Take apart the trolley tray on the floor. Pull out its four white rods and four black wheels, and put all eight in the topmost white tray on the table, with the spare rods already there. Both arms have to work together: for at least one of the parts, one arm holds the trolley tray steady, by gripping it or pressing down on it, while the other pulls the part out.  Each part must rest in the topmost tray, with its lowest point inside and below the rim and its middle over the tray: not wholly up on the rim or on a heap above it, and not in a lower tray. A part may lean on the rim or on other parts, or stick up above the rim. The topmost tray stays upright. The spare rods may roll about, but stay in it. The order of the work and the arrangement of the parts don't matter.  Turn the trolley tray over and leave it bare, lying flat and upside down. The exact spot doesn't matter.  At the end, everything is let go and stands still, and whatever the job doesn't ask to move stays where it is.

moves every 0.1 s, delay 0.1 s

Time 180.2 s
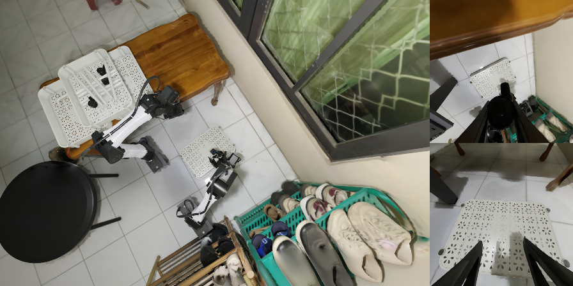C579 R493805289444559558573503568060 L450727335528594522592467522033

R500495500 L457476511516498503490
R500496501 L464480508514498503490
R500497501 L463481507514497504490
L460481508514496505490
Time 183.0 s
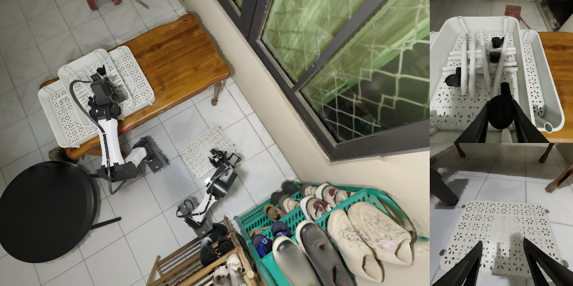C579 R493804289443558558573503568060 L370707352459567562585503553033

L487522489497497505490
L490510490499497505524
L492502491500497505523
L492499492501497504520
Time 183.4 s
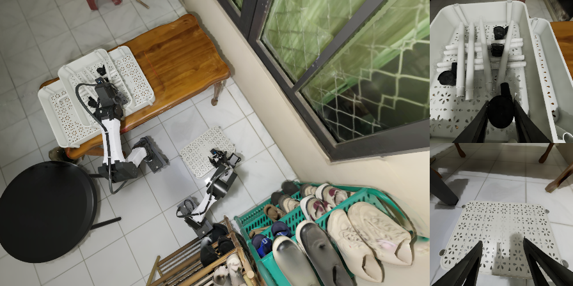C579 R493804289443558558573503568060 L369712352458568560585506553055

L493500492500498504500
L493500492500498504500
L493500492500498504500
L495489490500498503500
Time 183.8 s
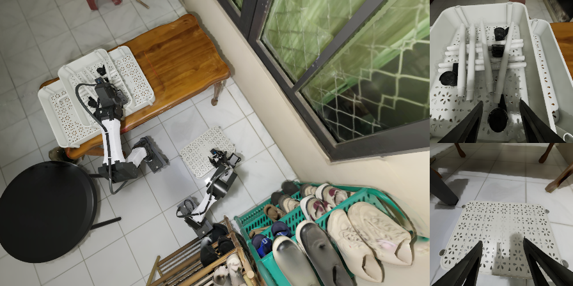C579 R493804289443558558573503568060 L369712352458568560585506553055

L496477488500497503500
L497460488502497504500
L497448492505497505500
L497455493504497504500
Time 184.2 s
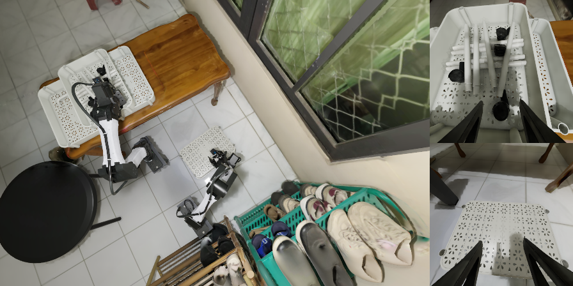C579 R493804289443558558573503568060 L369704348457569558584507553055

L498462494503498503500
L498468494502498503500
L498470494502498503500
L498474494503498503500
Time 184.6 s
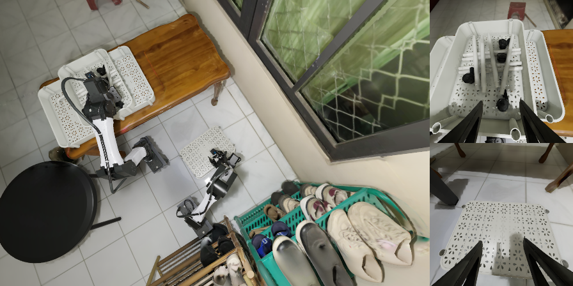C579 R493804289443558558573503568060 L370694347457569558584507553055

L498477495503498503500
L498481494502498503500
L498482495502498503500
L497484494502497503500
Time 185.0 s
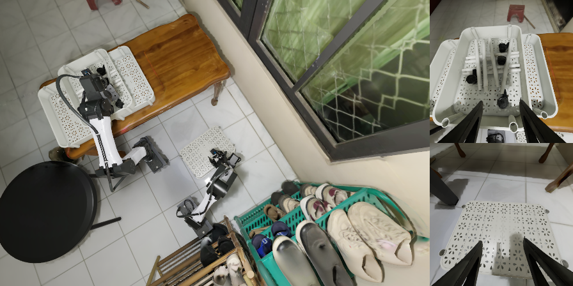C579 R493804289443558558573503568060 L370690347457569559584507553055

L497484494502497503500
L497484494502497503500
L497486495503498503500
L496488495503498503500
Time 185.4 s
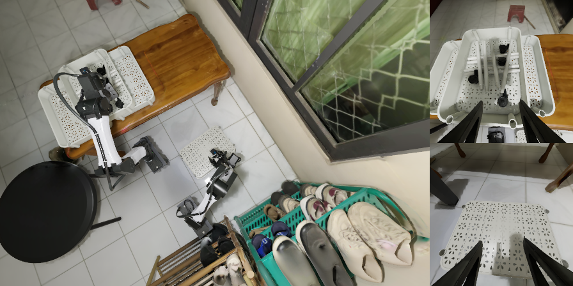C579 R493804289443558558573503568060 L371687347457569558584507554055

L496491494502498503500
L496491494502498503500
L497492494502498503500
L496492494502498503500
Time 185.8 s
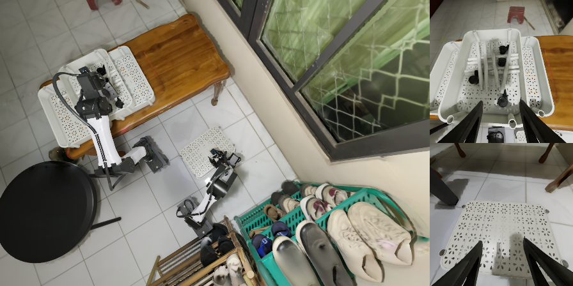C579 R493804289443558558573503568060 L371687347457568559584507554055

L496492494502498503500
L496492494502498503500
L496492494502498503500
L496492494502498503500
L497493495502498502500
L498494495
L499496497
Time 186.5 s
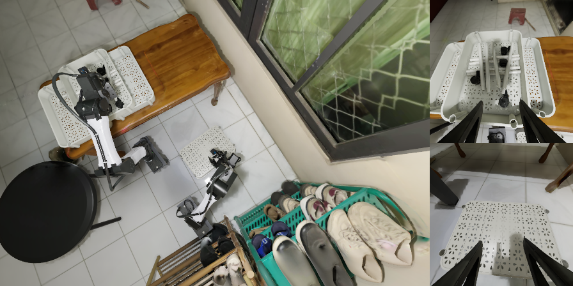C579 R493804289443558558573503568060 L370686346455567559583508555056

L499498498
L499498498
L500498498
L500498498
L499499498
hold
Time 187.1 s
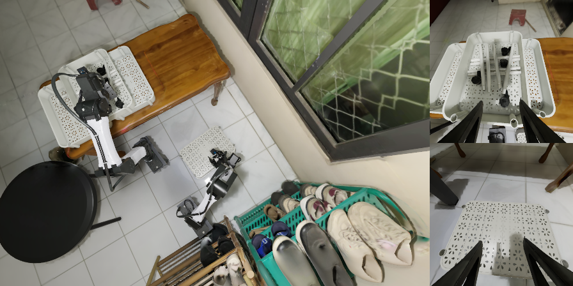C579 R493804289443558558573503568060 L370685346454567559583508555056

hold
hold
hold
hold
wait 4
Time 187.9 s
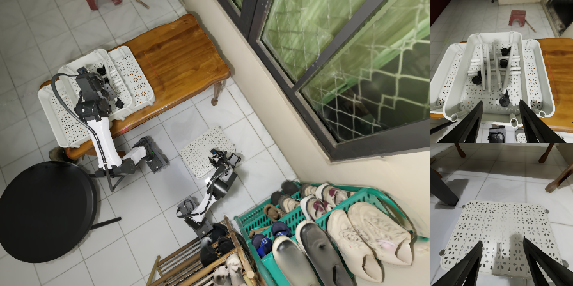C579 R493804289443558558573503568060 L370685346454566559583508555056

hold
hold
hold
hold
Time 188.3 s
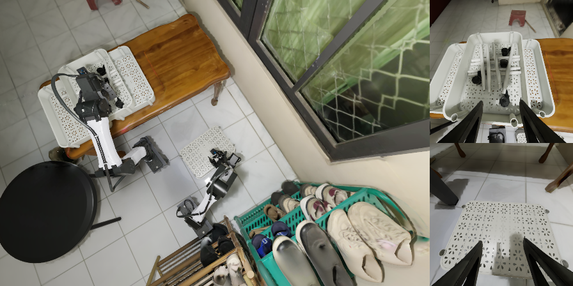C579 R493804289443558558573503568060 L370685346454566559583508555056

hold
hold
hold
hold
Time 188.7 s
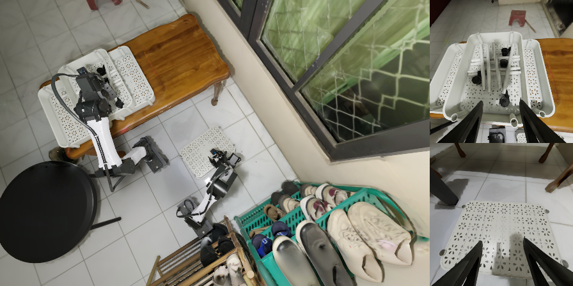C579 R493804289443558558573503568060 L370685346454566559583508555056

done
